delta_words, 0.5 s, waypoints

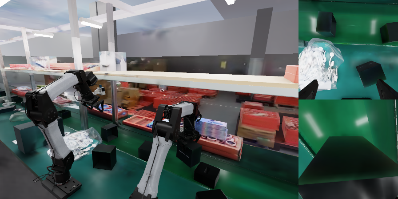R 223 464 773, 7 99 10, 83 -11 54, 78. L -325 279 894, 23 89 41, 86 2 -52, 95. Camera 593, 0 24 97, 100 0 0

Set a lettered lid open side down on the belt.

R right 20 up 41 near 16 tipaway 9 cw 22 tipleft 11 close 6 L right 0
